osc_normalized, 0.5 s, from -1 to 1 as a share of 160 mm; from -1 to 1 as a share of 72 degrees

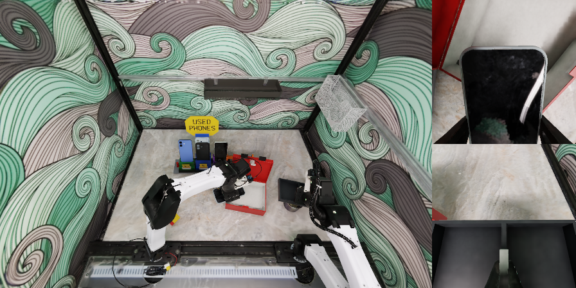R 215 -323 160, 65 -12 -75, -21 -98 -3, 8. L 238 -7 103, 15 -11 -98, -93 -34 -11, 73. Camera -120 60 894, 64 0 -77, 0 -100 1

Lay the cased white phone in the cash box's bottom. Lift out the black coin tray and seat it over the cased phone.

[-0.010, -0.115, 0.005, -0.007, -0.002, -0.048, 1.00, 0.097, -0.353, -0.031, 0.005, -0.011, -0.253, 0.30]
